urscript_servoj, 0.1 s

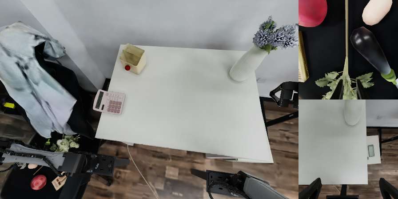R joints -14 77 99 -84 -6 -11, 273 -357 314, 48 0 -88, -2 -100 -1, 93. L joints 88 160 97 -28 -11 -57, -21 743 -213, -19 0 -98, 56 82 -11, 23. Camera 52 -2 716, 38 12 -92, 13 -99 -7
servoj([-0.2359, 1.3390, 1.7200, -1.4688, -0.1120, -0.1919]) # right
rq_move(0) # right
servoj([1.5413, 2.7838, 1.6913, -0.4838, -0.1926, -0.9909]) # left
rq_move(193) # left

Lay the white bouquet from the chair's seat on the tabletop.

servoj([1.5626, 2.9032, 1.7256, -0.3814, -0.1923, -0.9485]) # left
rq_move(194) # left
